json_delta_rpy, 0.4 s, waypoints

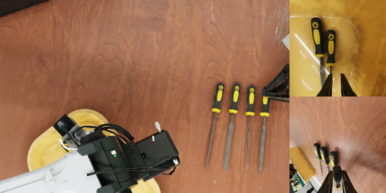R 402 -200 37, -13 60 -79, 5 -79 -61, 17. L 211 88 36, 17 17 -97, 82 -57 4, 15. Camera 144 0 756, 28 5 -96, 18 -98 0

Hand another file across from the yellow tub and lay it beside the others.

{"right": {"position": {"x": 0.1, "y": -3.7, "z": -8.5}, "rotation": {"roll": 0.6, "pitch": 0.2, "yaw": 0.3}, "grip": 0.00}, "left": {"position": {"x": -0.8, "y": 2.0, "z": 0.0}, "rotation": {"roll": 0.4, "pitch": 0.3, "yaw": 0.1}, "grip": 0.15}}
